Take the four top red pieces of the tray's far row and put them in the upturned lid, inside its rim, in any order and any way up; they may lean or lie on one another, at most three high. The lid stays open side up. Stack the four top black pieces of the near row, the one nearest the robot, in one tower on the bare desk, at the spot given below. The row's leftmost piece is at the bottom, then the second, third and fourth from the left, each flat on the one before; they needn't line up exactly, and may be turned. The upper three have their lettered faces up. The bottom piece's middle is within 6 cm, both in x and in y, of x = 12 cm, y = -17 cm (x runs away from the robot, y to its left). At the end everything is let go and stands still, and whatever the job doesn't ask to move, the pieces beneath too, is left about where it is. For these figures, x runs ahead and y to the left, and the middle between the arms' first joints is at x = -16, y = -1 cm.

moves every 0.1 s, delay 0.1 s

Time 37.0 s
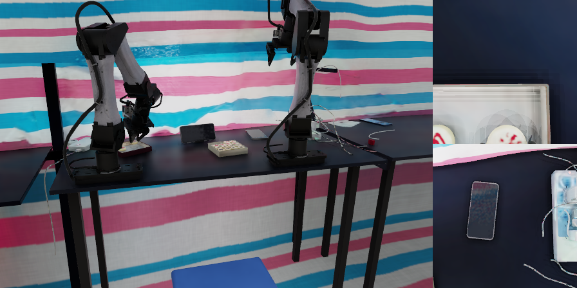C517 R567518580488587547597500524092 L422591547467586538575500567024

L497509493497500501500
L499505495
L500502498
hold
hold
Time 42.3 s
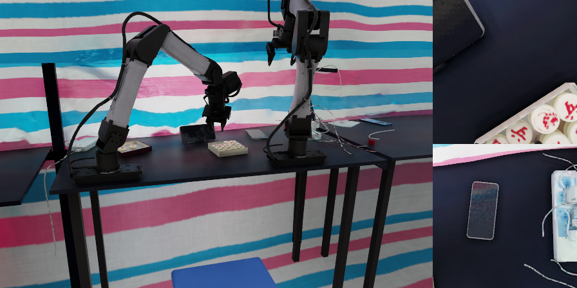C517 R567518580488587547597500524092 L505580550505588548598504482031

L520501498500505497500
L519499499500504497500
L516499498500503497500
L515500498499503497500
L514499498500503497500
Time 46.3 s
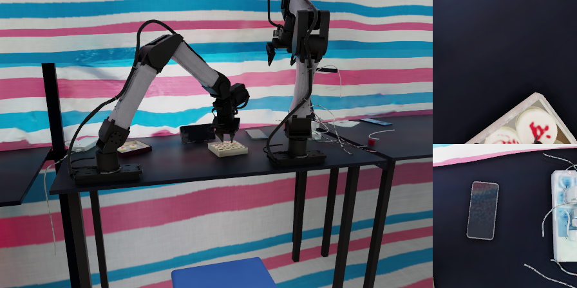C517 R567518580488587547597500524092 L514591551510587547597502476031

L497503499
L497503499
L496502500
L494502502499499501500
L494502502
L495502502
L495502501499499501494
L495502501500499501494
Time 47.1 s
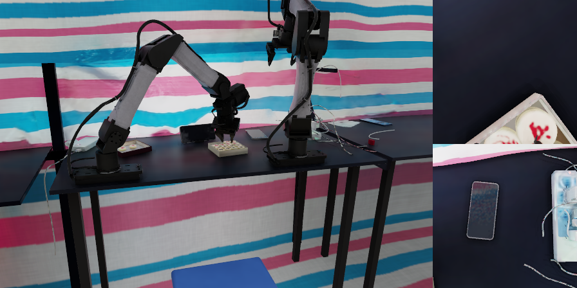C517 R567518580488587547597500524092 L514591551511587548597501476030

L495502501
L497500503
L497500502
L498500501
L498500501
hold
L499499502
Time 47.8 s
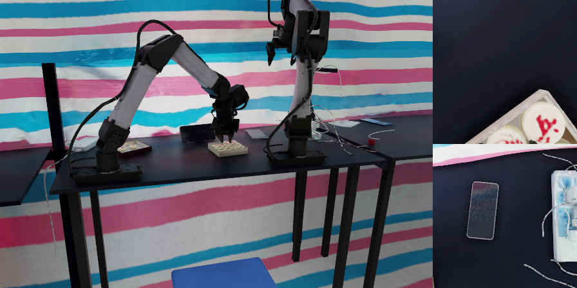C517 R567518580488587547597500524092 L513592550509588547597502476025

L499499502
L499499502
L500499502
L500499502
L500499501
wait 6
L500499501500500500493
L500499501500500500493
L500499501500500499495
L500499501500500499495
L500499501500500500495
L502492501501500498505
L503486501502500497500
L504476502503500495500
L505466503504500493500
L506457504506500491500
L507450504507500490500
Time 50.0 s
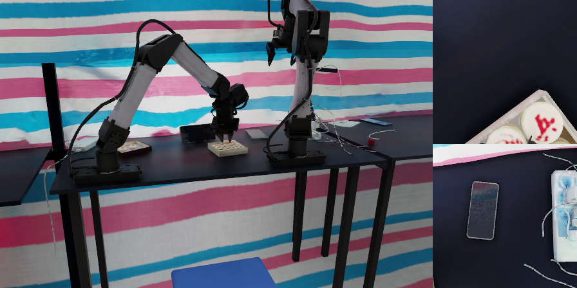C517 R567518580488587547597500524092 L513590551510587548597501476024

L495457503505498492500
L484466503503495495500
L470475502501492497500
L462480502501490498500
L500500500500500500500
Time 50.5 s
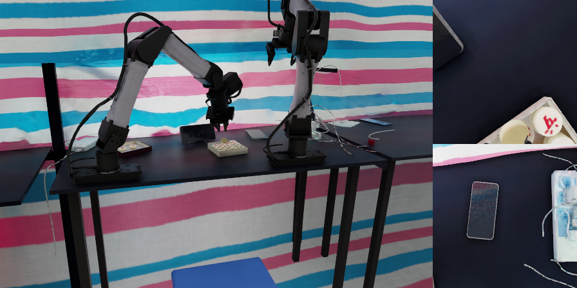C517 R567518580488587547597500524092 L507581553511585552598498482019

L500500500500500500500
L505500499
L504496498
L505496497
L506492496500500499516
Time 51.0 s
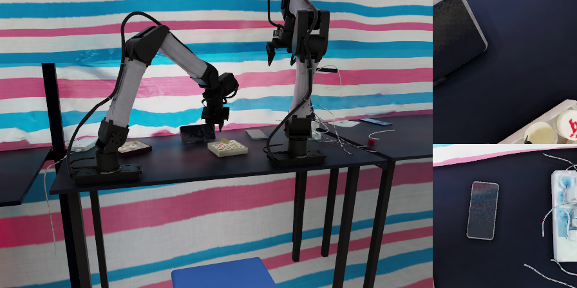C517 R567518580488587547597500524092 L504582554509585552599499485019

L506488496500498499516
L506484498500493499508
L512479500501489496500
L515481501501485496500
L515487498501483496500
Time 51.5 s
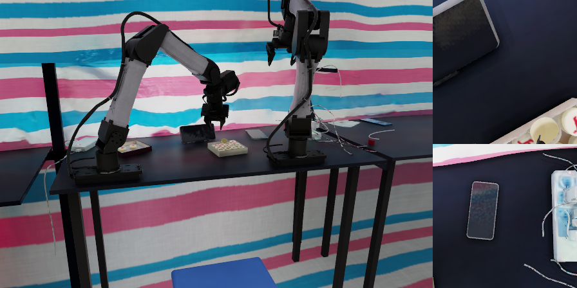C517 R567518580488587547597500524092 L503578553503586551600502491035

L514492498501481496500
L513492498501480496500
L514492499501479496500
L514493499502479496500
L515495499502479495500
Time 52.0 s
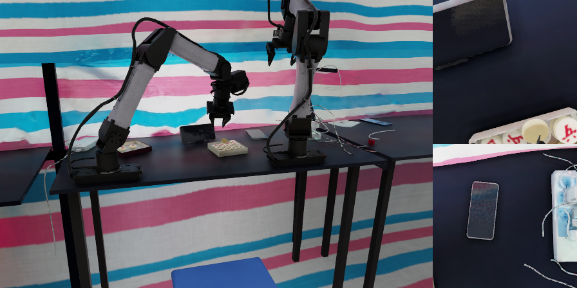C517 R567518580488587547597500524092 L504577553490587549599504514035

L514497498502479496500
L513499498502480496500
L513500498502482495500
L512502498502486496500
L511504497502489496500
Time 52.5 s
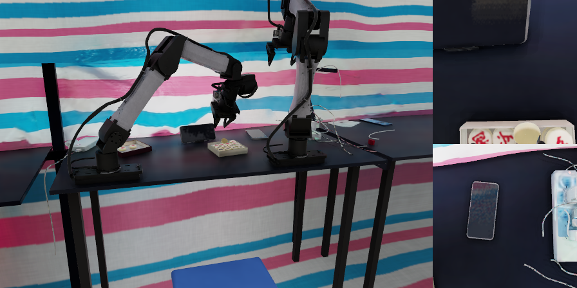C517 R567518580488587547597500524092 L506577553478587544593504537035

L510504497502493497500
L509503496502496498500
L509503496502498498500
L509501497
L507501496
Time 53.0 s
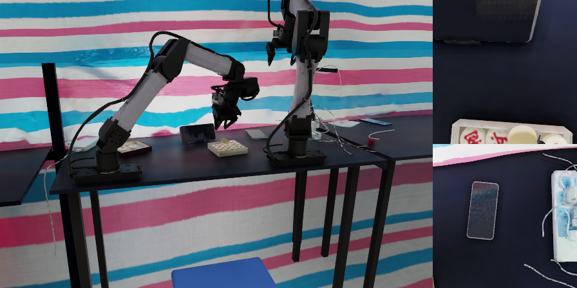C517 R567518580488587547597500524092 L507579553476587543590502544035

L507501496
L507501496
L507501496
L507501496
L506501497
L504499499
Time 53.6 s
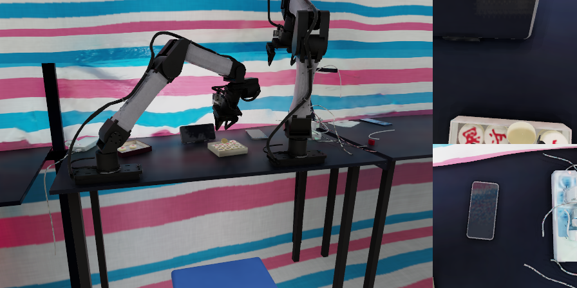C517 R567518580488587547597500524092 L508580552476587544590502544035

L503498501
L502497501
hold
hold
hold
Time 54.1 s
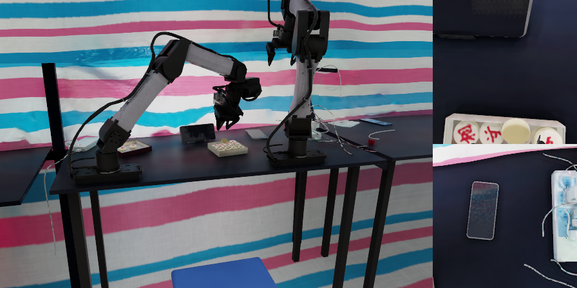C517 R567518580488587547597500524092 L509579552477587544589501545035

hold
L503507501500500499500
L506514502501500498500
L506520501
L502523499500500500500
L498520496
L494520496498500503500
L494518496498500503500
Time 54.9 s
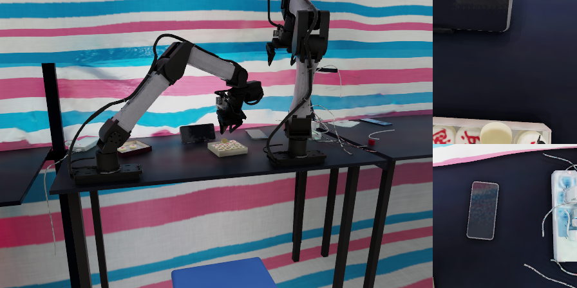C517 R567518580488587547597500524092 L512584553481586547589496545035

L494517496498500503500
L493518495497500504500
L492518495497500504500
L493516495497500504500
L493514495497500504500
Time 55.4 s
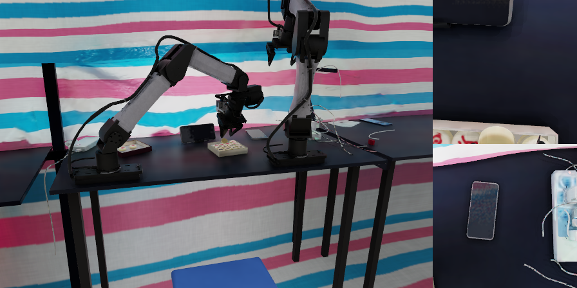C517 R567518580488587547597500524092 L512587553480586546589497545035

L493513496498500503500
L494511496498500503500
L493510496498500503500
L493510496498500503500
L493509496498500503500
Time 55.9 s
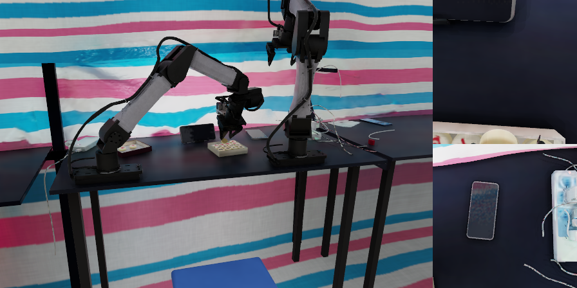C517 R567518580488587547597500524092 L512589553479587545590499545035

L494509496498500503500
L494508496498500503500
L494508496
L496505497
L498502498
hold
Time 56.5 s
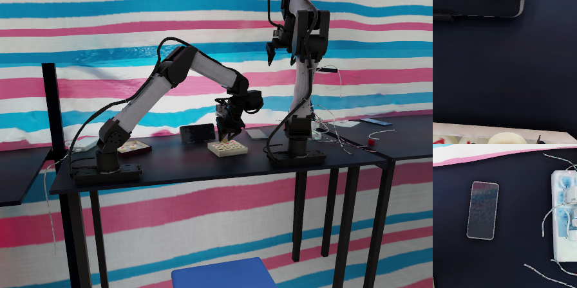C517 R567518580488587547597500524092 L511591552477587544590501545035

hold
L500500500500500499483
L500500500500500499483
L500499500500500500492
L500499500500500499495
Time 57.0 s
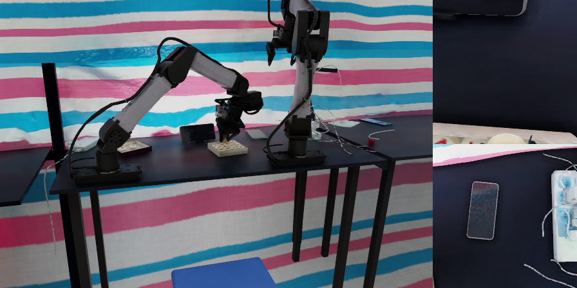C517 R567518580488587547597500524092 L510591552476587544590502545024

L500499500500500499495
L500499500500500499495
L501492501500500498505
L503485502501500497500
L504475503502500494500
L507465504504500492500
L507456504505500490500
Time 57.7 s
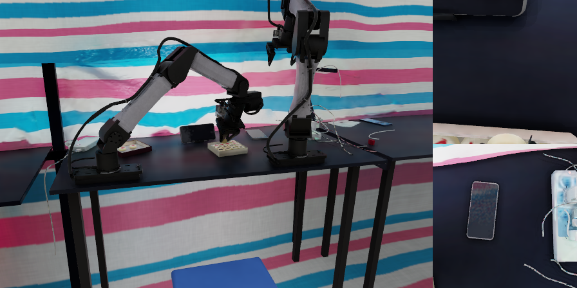C517 R567518580488587547597500524092 L510591552476586544590502544024

L508449505506500489500
L496453505504499490500
L485461505501498493500
L470470504498498495500
L461476507497497496500
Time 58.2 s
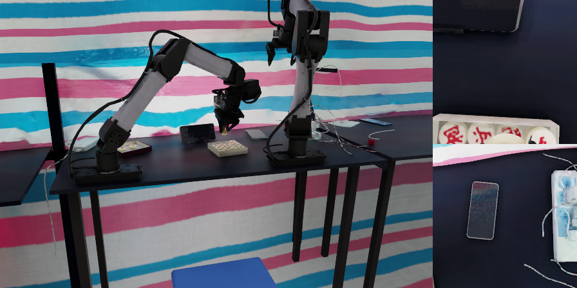C517 R567518580488587547597500524092 L509581552481587546589495545024

L464478508497498496500
L467479506497498495500
L466481502497499495500
L462482501496499496500
L459482501496499495500
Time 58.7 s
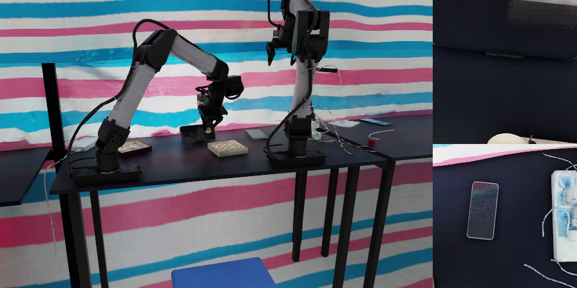C517 R567518580488587547597500524092 L492580552478589539587500550024

L459482500497499495500
L460483498496499495500
L461485497496499495500
L461487496496499494500
L462488495497499494500
